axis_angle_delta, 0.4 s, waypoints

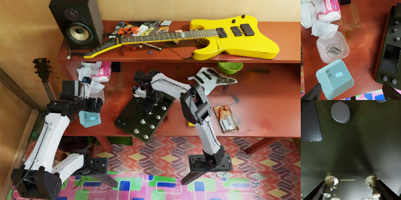R 304 -24 69, -4 -1 -100, 83 -56 -3, 77. L 266 265 203, 58 -15 -80, -25 -97 0, 94. Camera -184 -4 958, 51 -1 -86, -3 -100 0

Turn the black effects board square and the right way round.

right position: 0.0 0.3 -0.9; rotation: -0.03 -0.08 -1.00 28.0; gripper: 3.6
left position: 0.0 0.0 0.0; rotation: 0.05 0.99 -0.09 0.1; gripper: 9.4
